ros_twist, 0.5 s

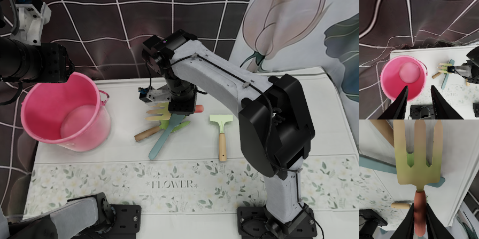R 291 6 92, -2 -12 -99, 99 -11 -1, 22. L 280 265 308, 50 -2 -87, -2 -100 1, 45. Camera -3 0 700, 40 4 -92, 2 -100 -4

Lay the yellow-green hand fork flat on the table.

right_twist: {linear: {x: 0.008, y: 0.007, z: 0.010}, angular: {x: 0.03, y: -0.04, z: 0.00}}
right_gripper: {position: 0.000}
left_twist: {linear: {x: 0.000, y: 0.000, z: 0.000}, angular: {x: 0.00, y: 0.00, z: 0.00}}
left_gripper: {position: 0.045}
